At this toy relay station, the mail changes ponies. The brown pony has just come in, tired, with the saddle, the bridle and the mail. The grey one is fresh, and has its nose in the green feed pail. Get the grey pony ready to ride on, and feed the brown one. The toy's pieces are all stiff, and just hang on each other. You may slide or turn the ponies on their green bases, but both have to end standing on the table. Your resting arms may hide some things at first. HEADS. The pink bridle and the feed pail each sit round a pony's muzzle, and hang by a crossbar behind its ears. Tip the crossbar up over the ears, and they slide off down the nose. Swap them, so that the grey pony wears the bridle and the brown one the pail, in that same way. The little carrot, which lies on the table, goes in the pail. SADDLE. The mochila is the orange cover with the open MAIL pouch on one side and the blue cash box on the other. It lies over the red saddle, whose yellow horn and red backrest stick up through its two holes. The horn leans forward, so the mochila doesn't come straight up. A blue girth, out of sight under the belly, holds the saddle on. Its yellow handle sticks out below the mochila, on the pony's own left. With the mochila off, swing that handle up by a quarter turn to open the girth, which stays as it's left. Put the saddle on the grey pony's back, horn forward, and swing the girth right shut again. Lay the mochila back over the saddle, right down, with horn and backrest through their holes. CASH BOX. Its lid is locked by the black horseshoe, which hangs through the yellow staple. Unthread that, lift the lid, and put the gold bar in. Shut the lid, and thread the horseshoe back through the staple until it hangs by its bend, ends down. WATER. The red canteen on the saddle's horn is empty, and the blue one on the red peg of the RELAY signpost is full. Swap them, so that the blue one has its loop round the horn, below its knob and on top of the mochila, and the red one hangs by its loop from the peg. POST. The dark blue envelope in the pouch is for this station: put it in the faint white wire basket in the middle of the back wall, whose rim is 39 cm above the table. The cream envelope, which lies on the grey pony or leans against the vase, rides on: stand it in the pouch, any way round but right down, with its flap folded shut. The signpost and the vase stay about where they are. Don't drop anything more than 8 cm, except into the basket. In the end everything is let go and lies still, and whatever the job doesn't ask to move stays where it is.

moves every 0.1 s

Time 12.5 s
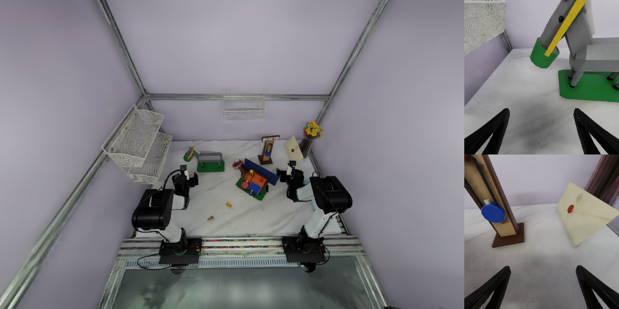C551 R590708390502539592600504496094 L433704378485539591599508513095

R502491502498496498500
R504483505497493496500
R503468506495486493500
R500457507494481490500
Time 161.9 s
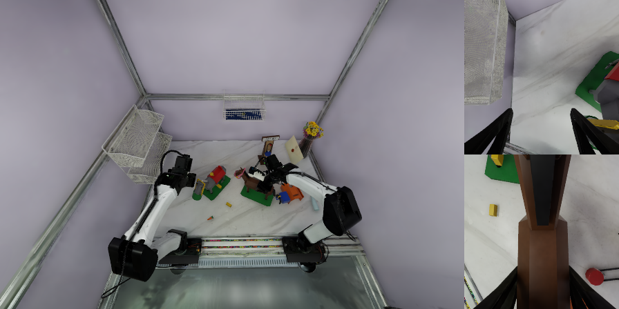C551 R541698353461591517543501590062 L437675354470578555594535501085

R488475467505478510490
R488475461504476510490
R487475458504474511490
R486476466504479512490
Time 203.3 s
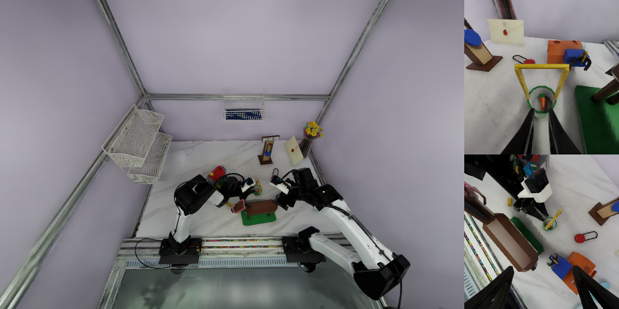C551 R559678332458583537554490584084 L535710355588537530532501405021

L472471495501503502500
L471463496502505504500
L463453496503507508500
L459449496503508510500
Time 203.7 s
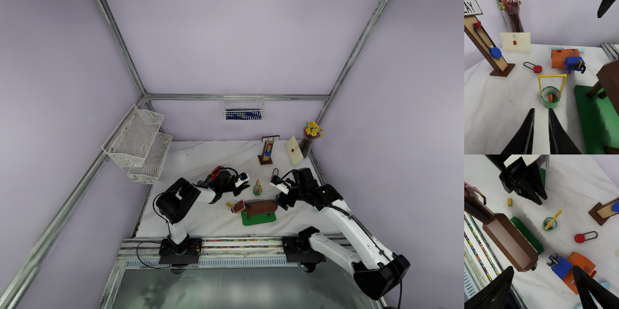C551 R559678332458583537554490584084 L528699357588536531531507405021

L458458487499509514540
L457467480496510516540
L453478468492510518538
L450483460489509520517
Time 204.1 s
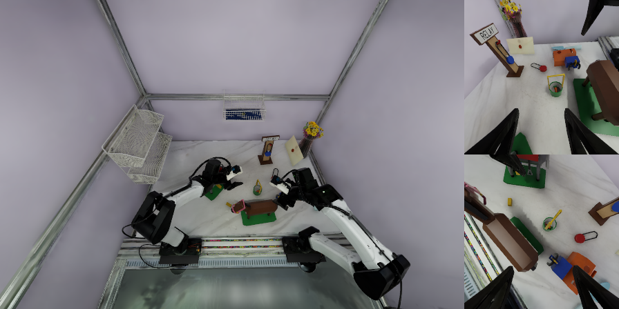C551 R559678332458583537554490584084 L513681357584545530525517405071

L454489453487508519509
L458492450487507519500
L462496450486506517500
L467500446486504517500
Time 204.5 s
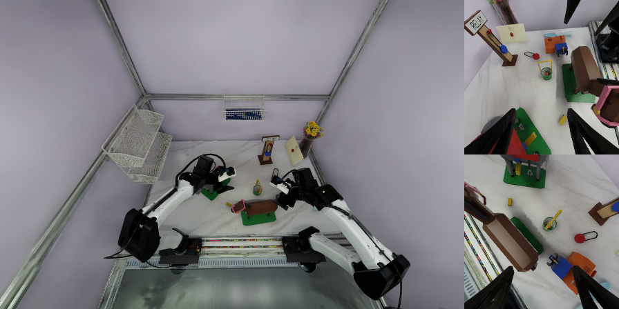C551 R559678332458583537554490584084 L502675348577560523518515403076

L470500444486503518500
L472500441487502519500
L479499454490502514500
L488505454490501514500
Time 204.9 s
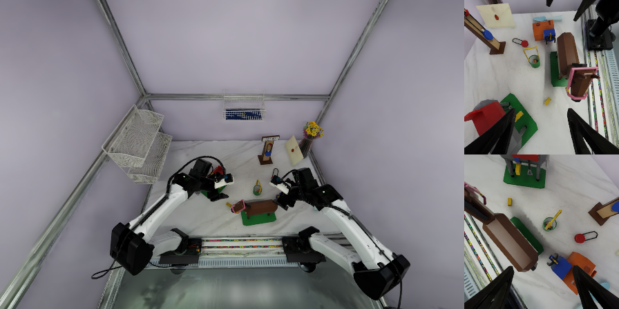C551 R559678332458583537554490584084 L496674336568572517514510402076

L496510452489499516500
L502511449488499517500
L497506464491496513500
L497507478493493509500
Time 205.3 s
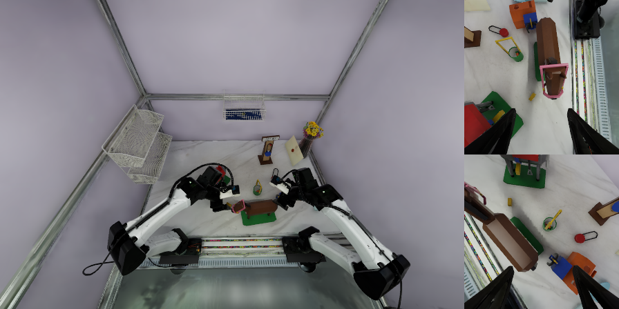C551 R559678332458583537554490584084 L500678323558581509508505400076

L500509486495492507500
L504510487495494506500
L505511488495495505500
L504512492495495504500
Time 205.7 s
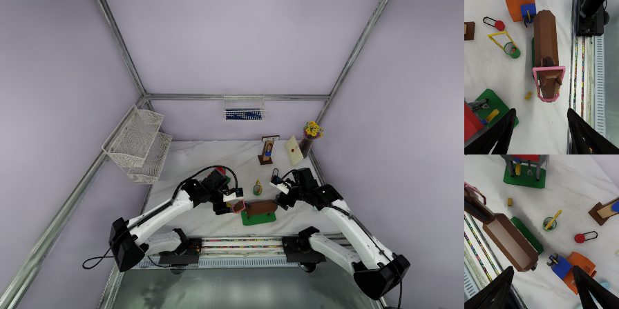C551 R559678332458583537554490584084 L502680320553584509510504401076

L503510493496496503500
L502509493496496503500
L501509492497496503500
L501510492497497503500
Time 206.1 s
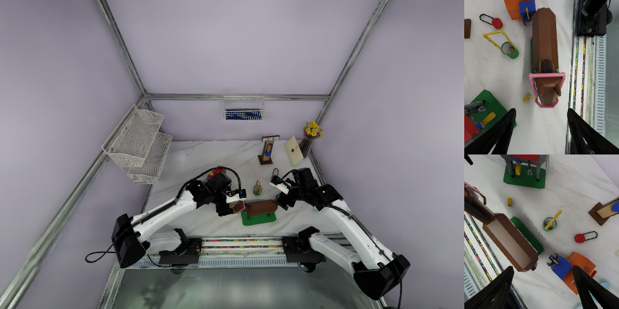C551 R559678332458583537554490584084 L505682320552585509511504401076

L501510492496497503500
L499508494496497503500
L497506494496497502500
L496503494497497501500
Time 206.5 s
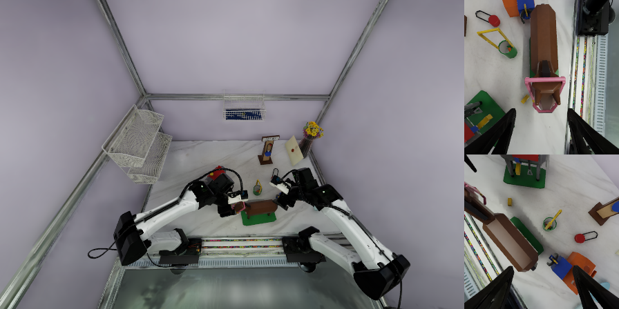C551 R559678332458583537554490584084 L506683319550586509512503401076

L495503494497498501500
L495503494497498501500
L494503494497498501500
L495502494498498501500
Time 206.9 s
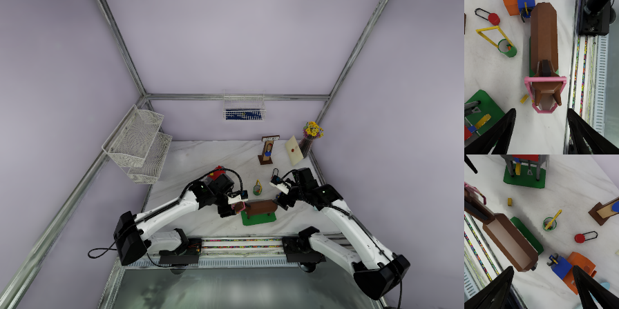C551 R559678332458583537554490584084 L506684319550586509513502401076

L496500495
L497499496
L497499498
L497501498
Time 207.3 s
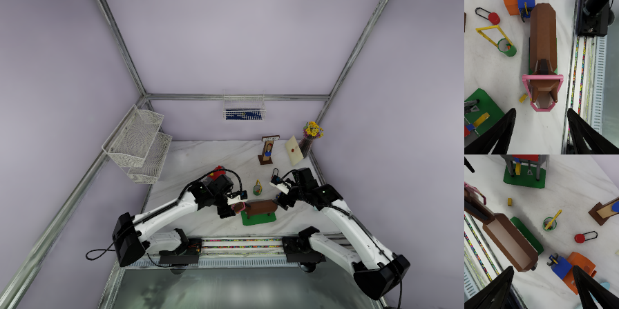C551 R559678332458583537554490584084 L505684318550586509514502401076

L498502499
hold
hold
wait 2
L504506500
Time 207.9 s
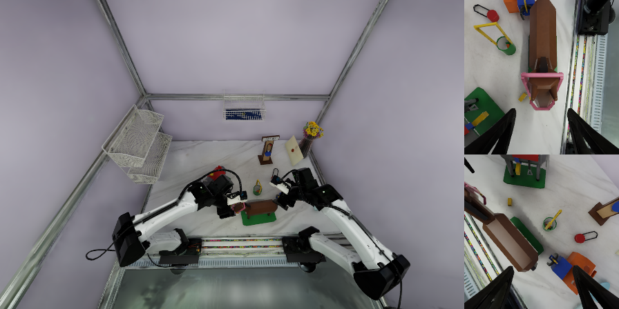C551 R559678332458583537554490584084 L505684318549586508514501401076

L508511500499500498500
L508510501
L511510504
L514508505501500497500
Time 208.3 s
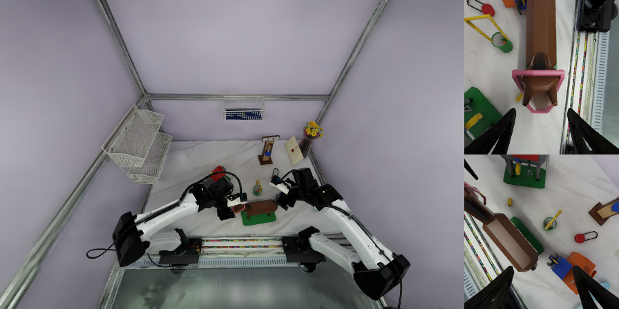C551 R559678332458583537554490584084 L505688317549587507514500401076

L515510505501500497500
L514509505501500497500
L513507506501500497500
L512506506501500497500
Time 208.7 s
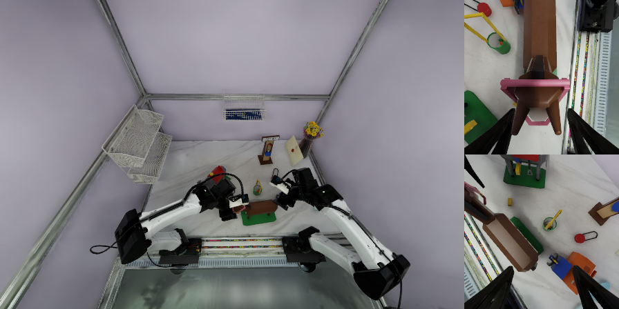C551 R559678332458583537554490584084 L507691317550587507514500401076

L512507505
L511508504
L510505504
L509503505
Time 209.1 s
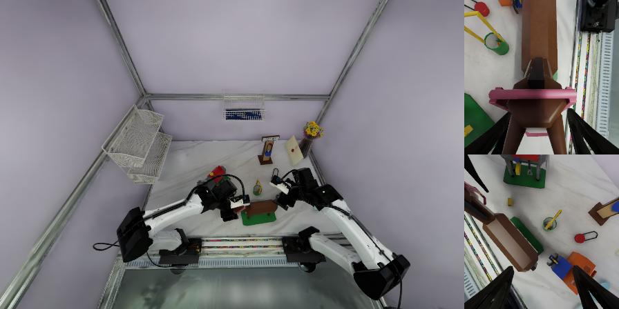C551 R559678332458583537554490584084 L509693317550586507514500401076

L507501505
L506501505
L506501504
L505501504
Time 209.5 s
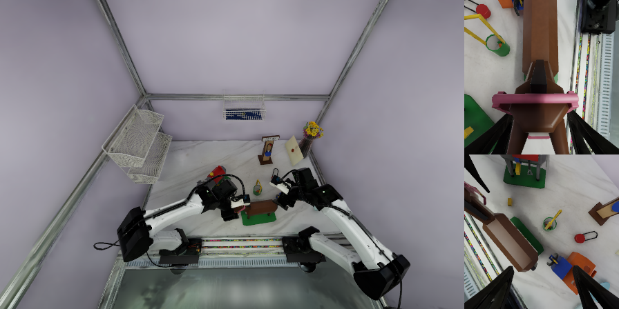C551 R559678332458583537554490584084 L509693318551586507514500401076

L505501503
L503500502
L502499501
hold
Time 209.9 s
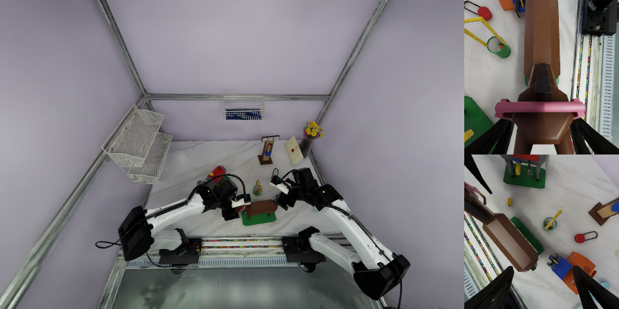C551 R559678332458583537554490584084 L510693318551585508514501401076

hold
L500500500500500500460
L500500500500500500460
L500500500500500500460
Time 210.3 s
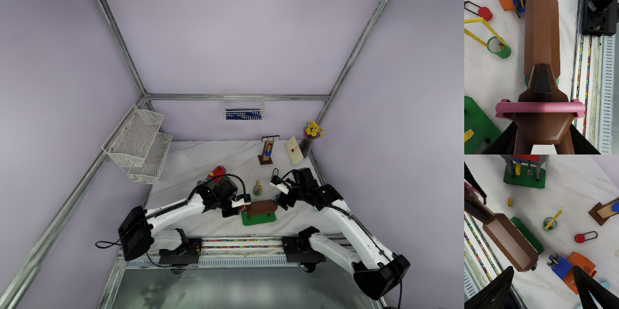C551 R559678332458583537554490584084 L510693318552585508514501401045

L500500500500500500460
L500500500500500500460
L500500500500500500460
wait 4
L500495501501500496490
L501489502502500491490
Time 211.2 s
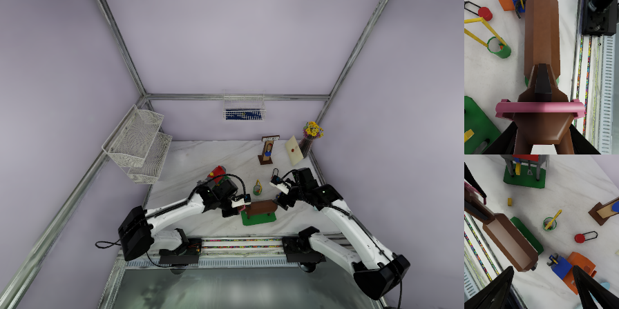C551 R559678332458583537554490584084 L510693318552585508514501401045

L502487501502500486490
L503486500502500483490
L504485500502500482490
L505485501503501482490
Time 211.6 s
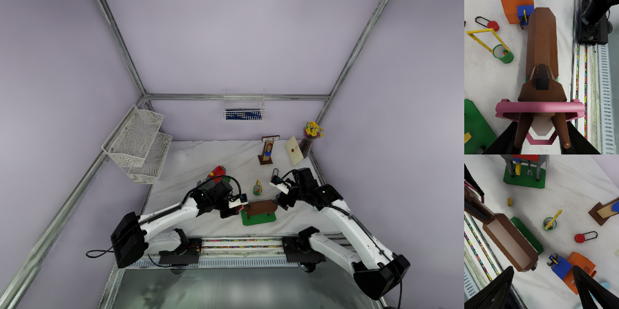C551 R559678332458583537554490584084 L510692318562578510515500401045

L505486501503501481490
L506486501503502481490
L506485501504502480490
L505486501503501481490
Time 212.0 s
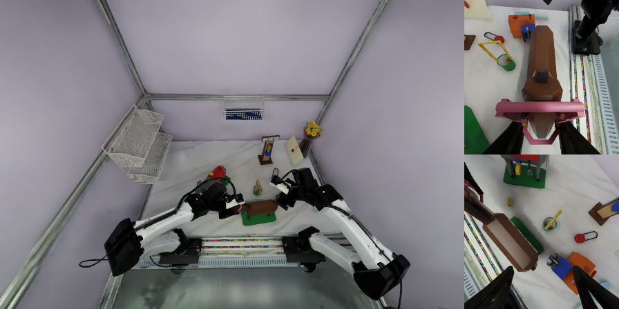C551 R559678332458583537554490584084 L510691318574567511515500401045

L503489501504501481490
L501491500503501482490
L499495500503502485490
L499495500504502487490
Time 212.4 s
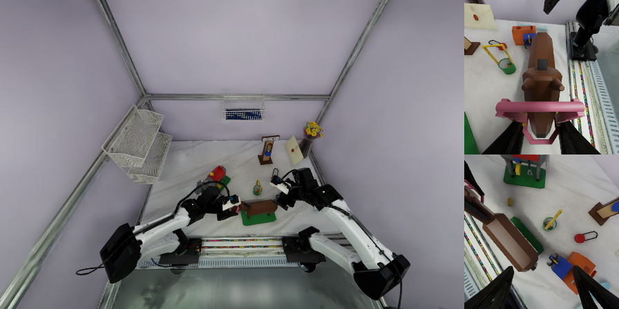C551 R559678332458583537554490584084 L509693318581557512516499401045

L499494501504502489490
L498495501504502492490
L497497500503502495490
L495500499503502497490
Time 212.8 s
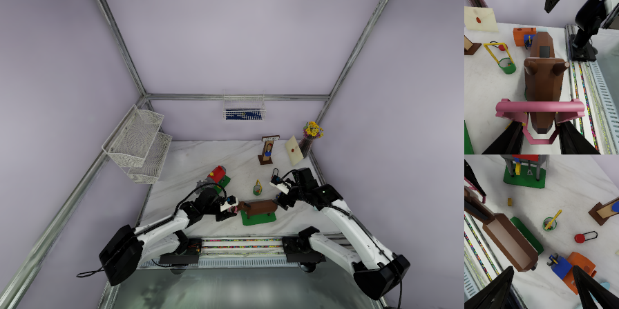C551 R559678332458583537554490584084 L507695318583554512516498401045

L490503498503502498490
L487504498503502498490
L488502498504503498490
L489500496503504498490
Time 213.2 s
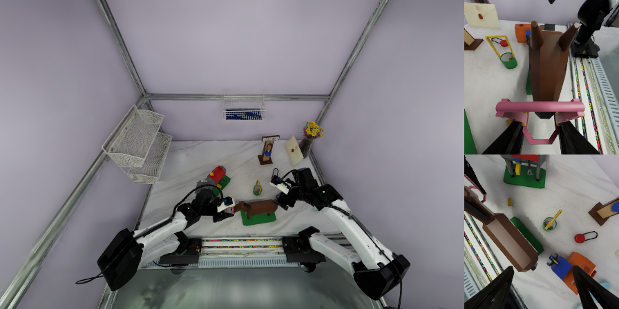C551 R559678332458583537554490584084 L504697318583553514517498402045

L490499495503504498490
L490500494502504499490
L490501493501504500490
L490502493501504500490
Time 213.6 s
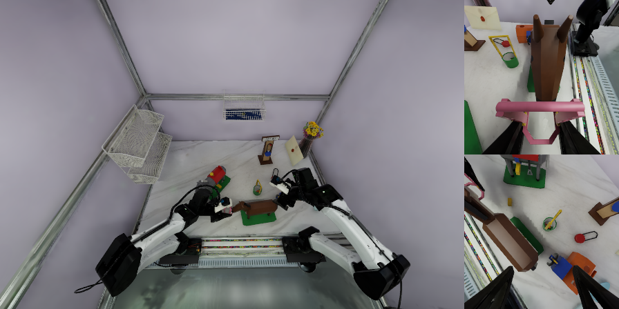C551 R559678332458583537554490584084 L501697318584553514517500401045

L490502493501503500490
L494503493500503500490
L498503494500503500490
L499502495500503500490
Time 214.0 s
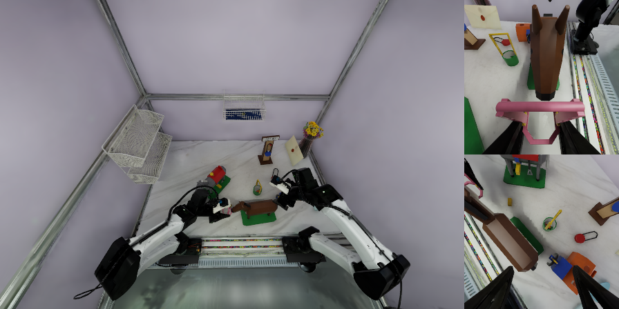C551 R559678332458583537554490584084 L499698317584553514517500401045

L499502495500503500490
L500501496500503500490
L500501496500503500490
L500500496500503500490
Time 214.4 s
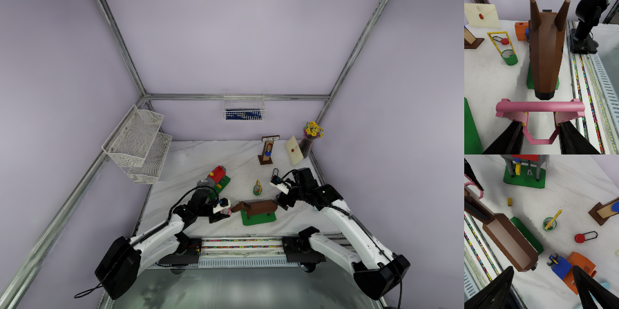C551 R559678332458583537554490584084 L499699317584553513516500401045

L500500496
L499500497
hold
hold
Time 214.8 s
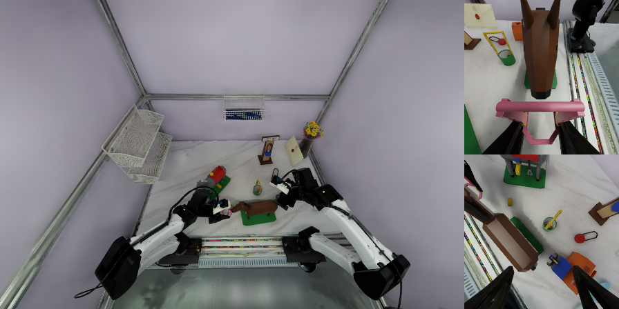C551 R559678332458583537554490584084 L499699316584553511514499401045

hold
hold
hold
hold
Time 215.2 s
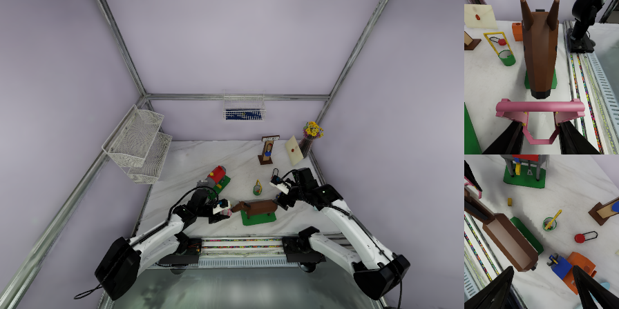C551 R559678332458583537554490584084 L499699316584553511514500401045

hold
L488498499500496501490
L475497498500492502490
L460487501500487503490
L451482502498485504490
